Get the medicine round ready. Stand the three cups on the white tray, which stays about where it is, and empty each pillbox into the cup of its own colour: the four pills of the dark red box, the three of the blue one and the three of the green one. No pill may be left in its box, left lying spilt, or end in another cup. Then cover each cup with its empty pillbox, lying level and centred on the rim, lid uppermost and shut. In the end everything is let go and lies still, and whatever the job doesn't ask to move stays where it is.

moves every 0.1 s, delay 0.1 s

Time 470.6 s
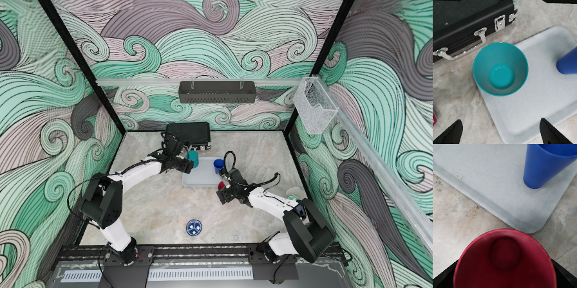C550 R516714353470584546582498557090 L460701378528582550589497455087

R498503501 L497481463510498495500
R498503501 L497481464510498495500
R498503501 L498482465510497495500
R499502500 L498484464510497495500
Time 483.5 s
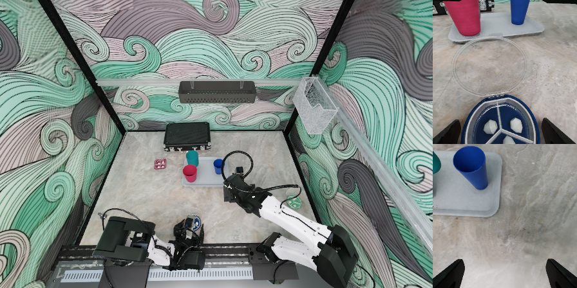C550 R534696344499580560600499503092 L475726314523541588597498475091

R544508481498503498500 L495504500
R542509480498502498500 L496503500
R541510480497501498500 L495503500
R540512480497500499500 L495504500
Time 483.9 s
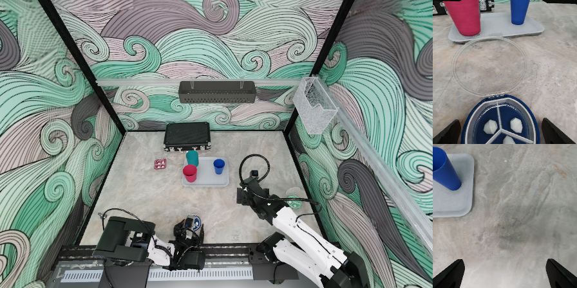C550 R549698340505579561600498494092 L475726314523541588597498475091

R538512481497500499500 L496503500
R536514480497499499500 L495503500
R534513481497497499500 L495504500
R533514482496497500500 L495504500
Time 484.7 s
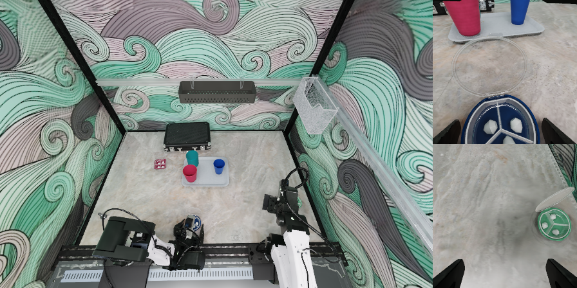C550 R580704330519580557596496474092 L475726314523541588597498475091

R522511494502492501500 L495503500
R523510499504493501500 L495504500
R525509503505493500500 L496503500
R525507506506495499500 L495503500
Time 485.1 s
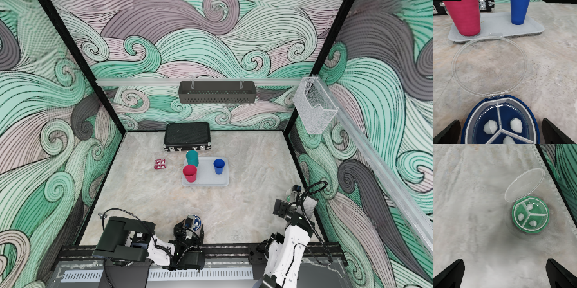C550 R592709326520582553595497468092 L475726314523541588597498475091

R523505509507496498500 L496503500
R518502510508496498500 L496503501
R515500512508498498500 L495504500
R512500513508499498500 L495504500
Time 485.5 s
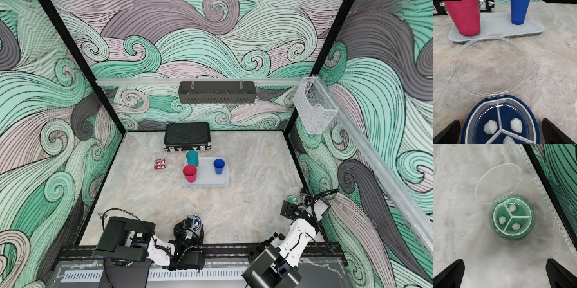C550 R600712326522582553594497465092 L475726314523541588597498475091

R509500513507500498500 L496503500
R508500511507501499500 L496503500
R507499509506502499500 L496503500
R505498507505502499500 L496503500
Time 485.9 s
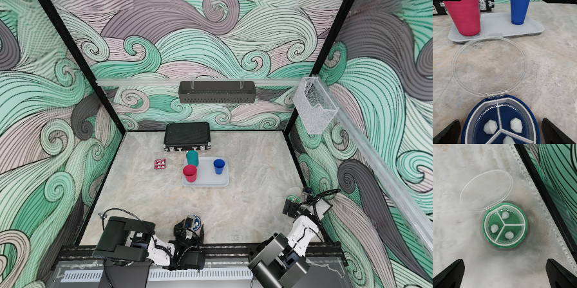C550 R603714329523581554593497464092 L475726314523541588597498475091

R504499507505502499500 L496503500
R503501507504503500500 L496503500
R503503507503504500500 L496503500
R502501506503503500500 L496503500
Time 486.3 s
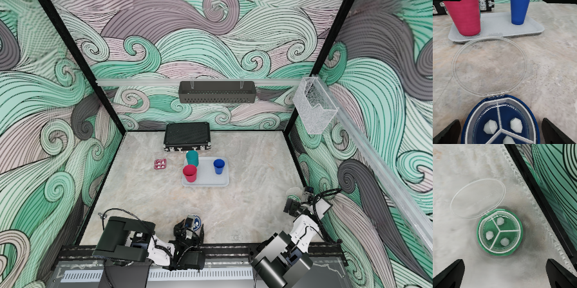C550 R606715330525580554592498460092 L475726314523541588597498475091

R500499504503501500500 L496503500
R500497502503500499500 L496503500
R498498502 L496503500
R497498501 L496503500
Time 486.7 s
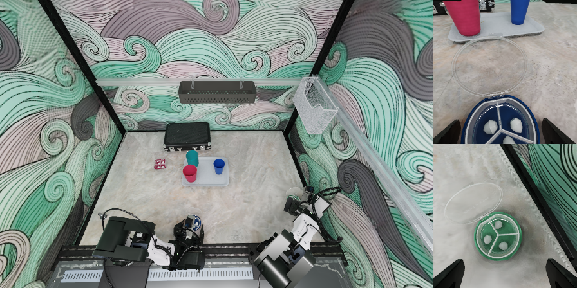C550 R606715331527580554591497459092 L475726314523541588597498475091

R497498501 L496503500
R497498501 L496503500
R498498502 L495504500
R497499502 L495503500
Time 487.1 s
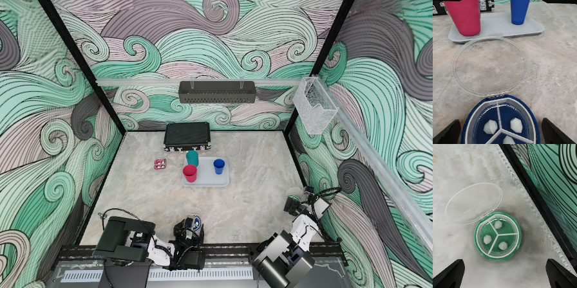C550 R606715331528579555591497459092 L475726314523541588597498475091

R497499502 L495503500
R498499502 L496503500
R499499501 L496503500
L496503500
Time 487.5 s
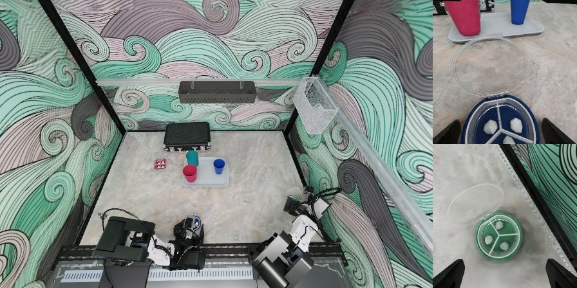C550 R606715331527579556591498459092 L475726314523542588597498475091

L496503500
L496503500
L496503500
R500503502 L496503500498499502474
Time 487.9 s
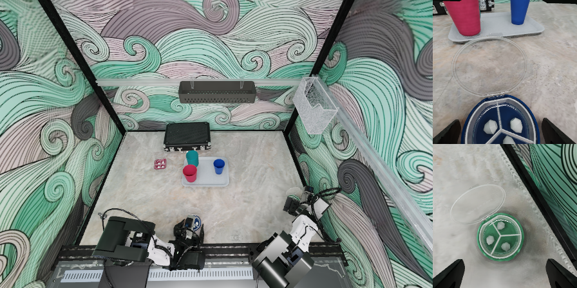C550 R606715331526578556591498460092 L475726314523542588597498475091

R500507505500498500500 L496503500498499502474
R500514510500497500500 L496503500498499501486
R500520514500496500500 L497503499498500502493
R502520517501496500500 L497503499498500502493
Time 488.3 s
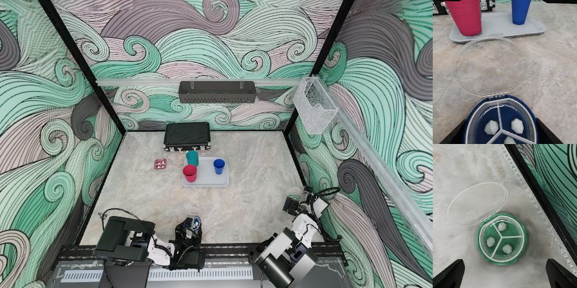C550 R605719333523580556593499462092 L475726314523542588597499475073

R506517518502498498500 L497503499498500502493
R509512517503499497500 L497503499
R510509516503500496500 L497503499
R510506512503501496500 L497499499499500501490
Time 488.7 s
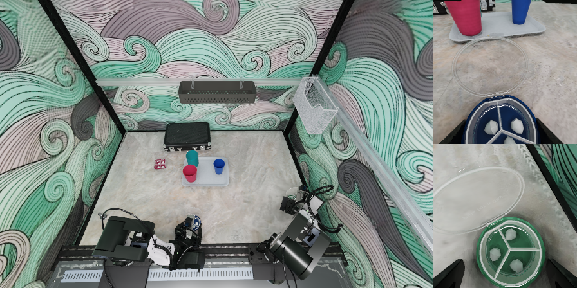C550 R605726337520580556594501466092 L475726314523542588597499475073

R508504509502502497500 L497494500
R506501505501502497500 L497482500498499501490
R504501502 L498470500
R504501499 L502462504497498497490
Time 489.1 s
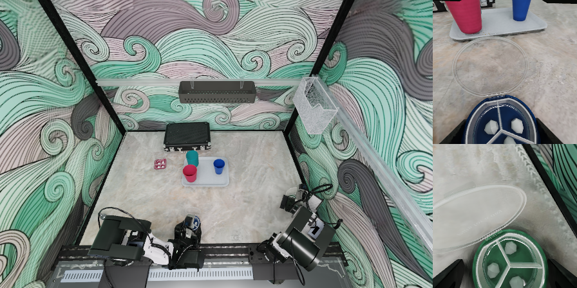C550 R606726340521578559594500466092 L472726313521549585597502474073

R504502498 L510455509497496491490
R503503498 L519454519494494486490
R503503498 L525456525492494484490
R501503498 L529459531493494484490
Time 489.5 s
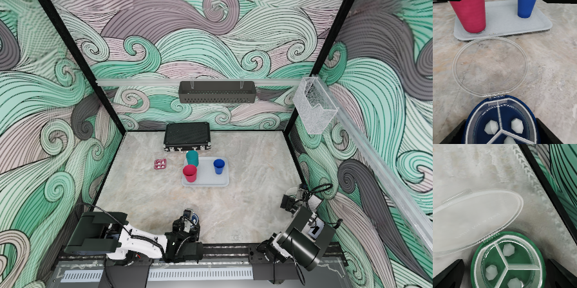C550 R607726340523578558594499465092 L473718317519559579598495480073

R501502498 L533460532494496483490
L537460534495497483490
L538458536497497483490
L540455538498497483490
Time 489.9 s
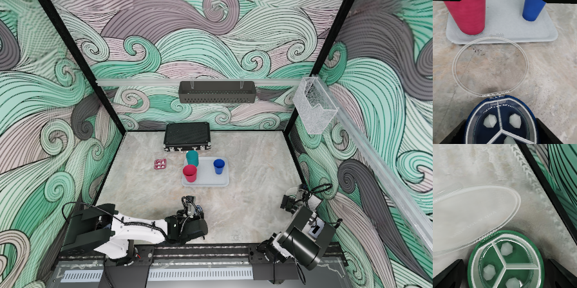C550 R607726340524578557593498464092 L478714325520568570598485487073

L539456539499497483490
L537460540500497485490
L535462541500497486490
L536461542501497486490
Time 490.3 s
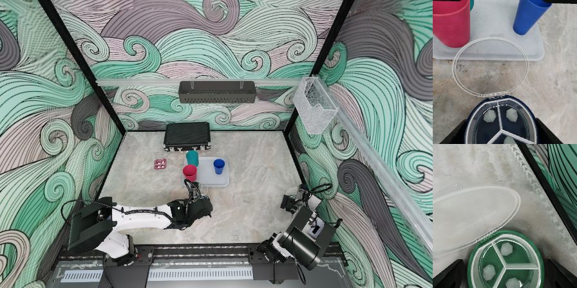C550 R607726340524578557593498464092 L487709335525573563596474492073

L536459543501497485490
L536458544502497485490
L535459545502496486490
L534459545502496486490
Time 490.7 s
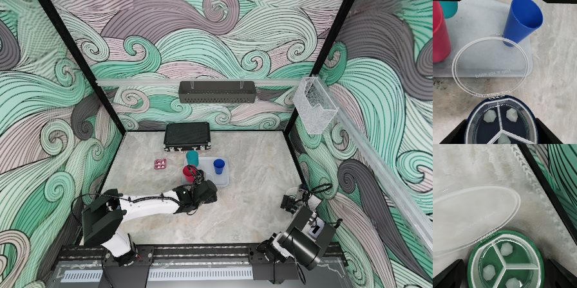C550 R607726340524578557593498464092 L495705346531576557594465497073

L534459545502496486490
L533459545503496486490
L533459546503495485490
L532460546502495485490
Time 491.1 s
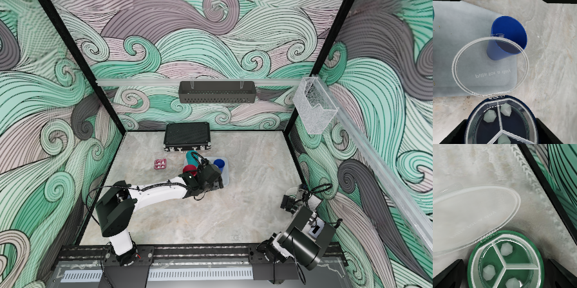C550 R607726340524578557593498464092 L503700356536578551590457501073

L531460547502494484490
L524464536504495487490
L522465533504494487490
L522466530504494487490
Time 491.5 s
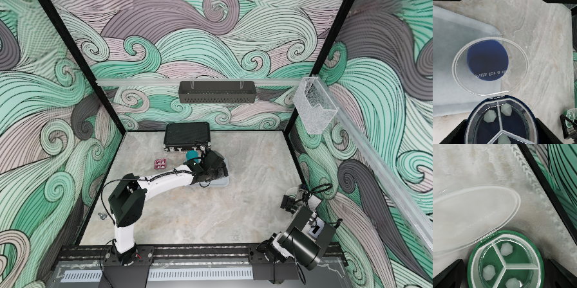C550 R607726340524578557593498464092 L508697365542578546587450505073

L523464534504494486490
L519466532506493487490
L516467529506493487490
L516468527506493487490
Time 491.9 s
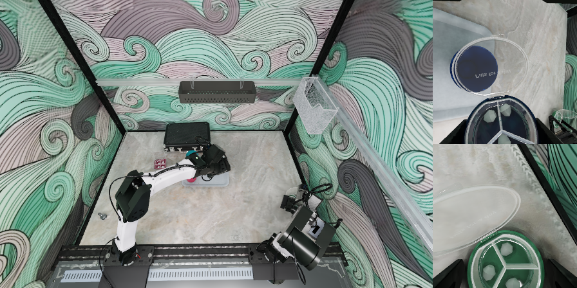C550 R607726340524578557593498464092 L512696370547578542583445509073

L517467527506494487490
L516467528507493487490
L515467527507493488490
L515467526508493488490
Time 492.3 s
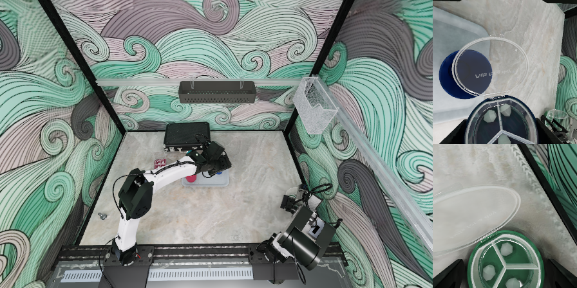C550 R607726340524578557593498464092 L514695372551577539580441513073

L515467526508493488490
L515467526507493487490
L514467525508493488490
L512467523510494489490
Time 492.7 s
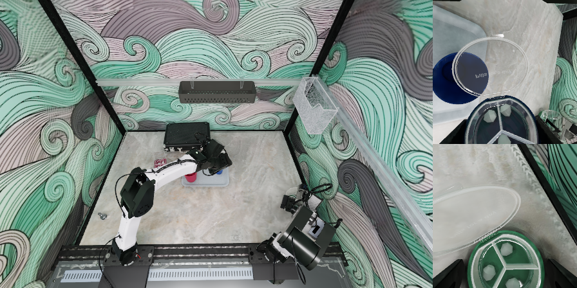C550 R607726340524578557593498464092 L516695374554576537577438516073

L511467521511494491490
L511467521512494492490
L511468521512493492490
L511468522512493492490
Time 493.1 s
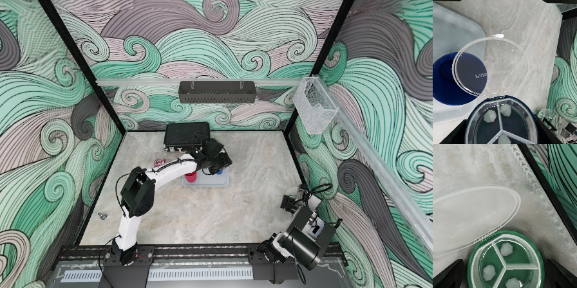C550 R607726340524578557593498464092 L516695374555575536576437517073

L510469520511494493490
L509473517510495494490
L505482512508497496490
L502492506505498498490
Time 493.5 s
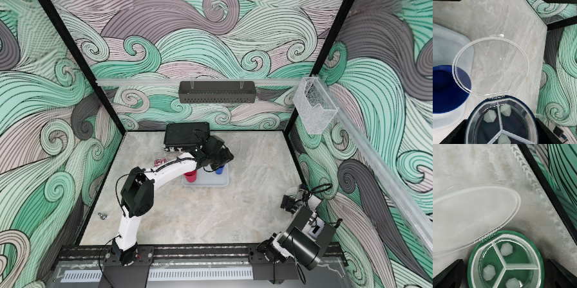C550 R607726340524578557593498464092 L518688379558569545571431515073

L500497502
hold
L498502498
L498503498
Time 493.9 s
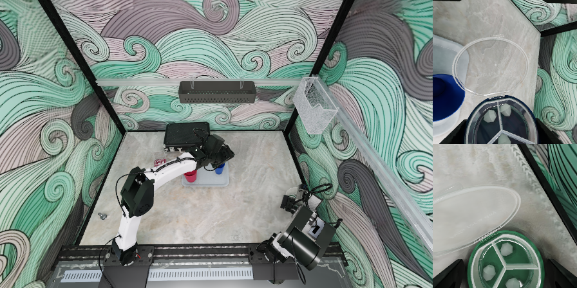C550 R607726340524578557593498464092 L519687380558567548570430514073

L498503497
L499502497
L499501497
L499499498
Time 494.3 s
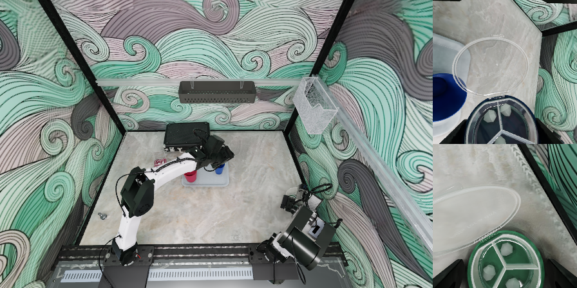C550 R607726340524578557593498464092 L518688380557567547570430514073

L499499499
L500497499
L501496499
L501496499
L502496496496503496490
L504496492493505493490
L502496494488506488490
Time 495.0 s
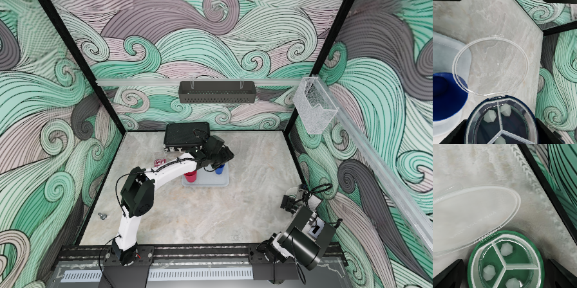C550 R607726340524578557593498464092 L519689379559567545570430514073

L498497498485505486490
L493501504483504484490
L492504505482503483490
L495506502482504483490
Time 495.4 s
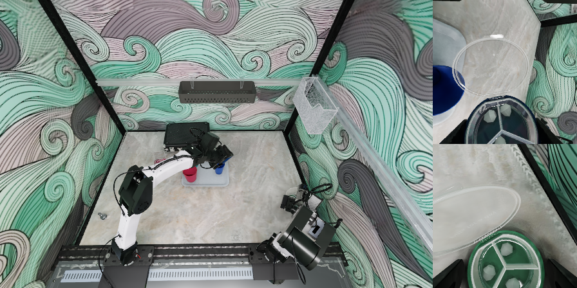C550 R607726340524578557593498464092 L517688380569564534560424523073

L499506499482505483490
L503504498482505484490
L505505497482505484490
L505508496482505485490
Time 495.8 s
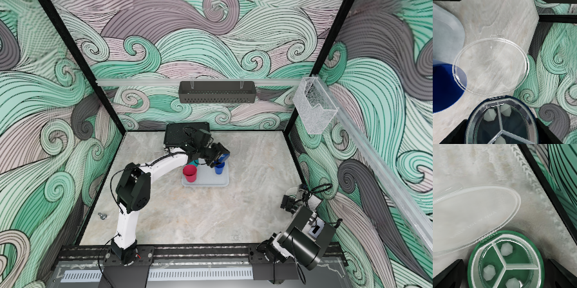C550 R607726340523578557593498464092 L515686380579557523549419533073

L505511497481506486490
L504515497481506487490
L503517498480505488490
L503514498480505488490
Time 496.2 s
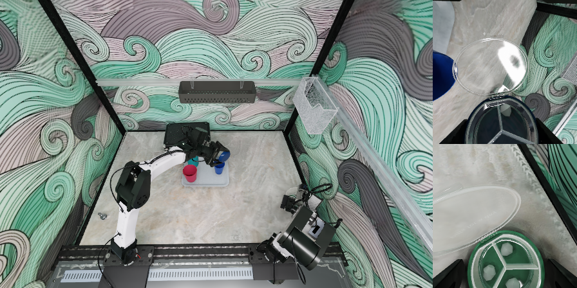C550 R607726340523578557593498464092 L516685380586548513539419543073

L503511497480505487490
L503511497480505487490
L503510498480506488490
L503510498480506488490
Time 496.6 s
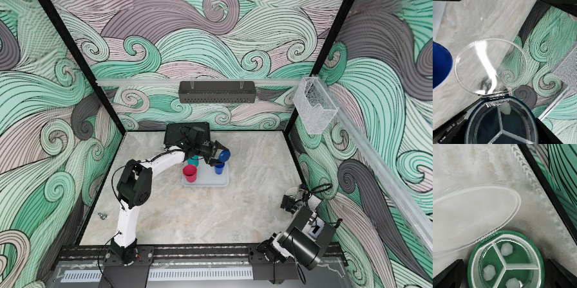C550 R607726340523578557593498464092 L516683380592539505530421553073

L502510498480506488490
L502509499481505489490
L500511499482505490490
L499516499485504494490
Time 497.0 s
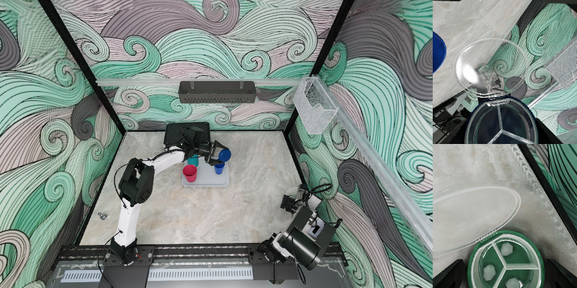C550 R607726340523578557593498464092 L516681380596528497524426563073

L499521499487503496490
L498518501492502499490
L498514503497501501490
L498504505506499504490
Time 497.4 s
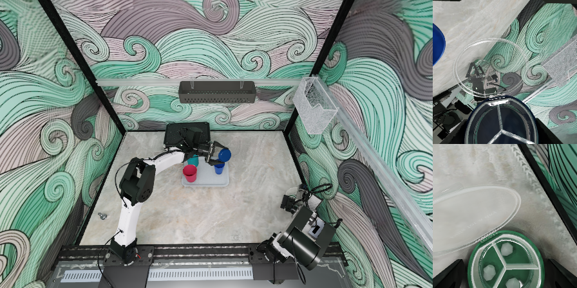C550 R607726340523578557593498464092 L516681379597525495522429566073

L498493508513498506490
L497492509518496510490
L498489509522495512490
L498490507524494514490
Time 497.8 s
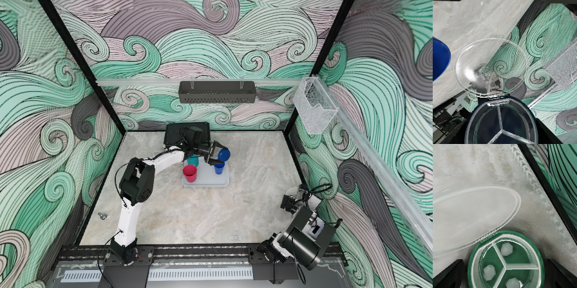C550 R607726340523578557593498464092 L515682382594533502526423559073

L498493507524494516490
L499496506523494517490
L498498507522494518490
L497497508522493518490
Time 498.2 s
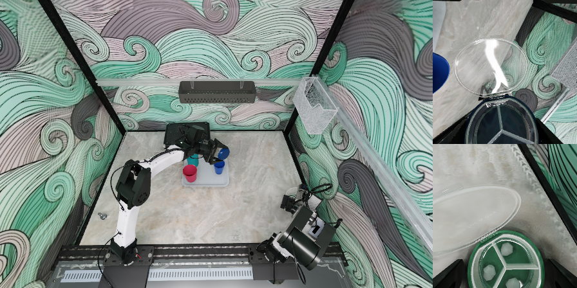C550 R607726340523578557593498464092 L515682382588546515536417543073

L496495509522493519490
L496492507522493519490
L497489507522493519490
L498492504521493520490
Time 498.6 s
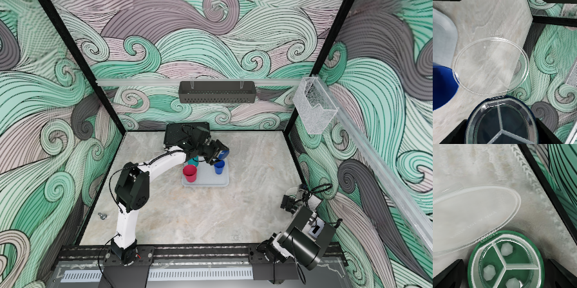C550 R607726340523578557593498464092 L515683382577557529550419530073

L500496503520493521490
L501498501517494518490
L502498501514496515490
L501497503511496512490
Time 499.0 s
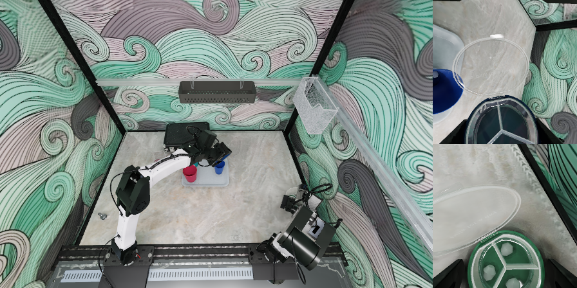C550 R607726340523578557593498464092 L517685380565565540563425519073

L500494504509497509490
L500495505507498507490
L500500504505498506490
L502503503503499505490
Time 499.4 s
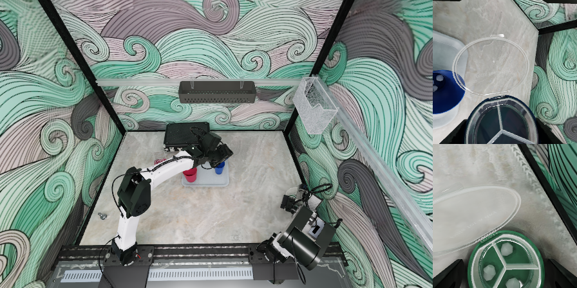C550 R607726340523578557593498464092 L517685380560566545568428516073

L503504502503500504490
L504503502502500503490
L503503503502500503490
L502503504
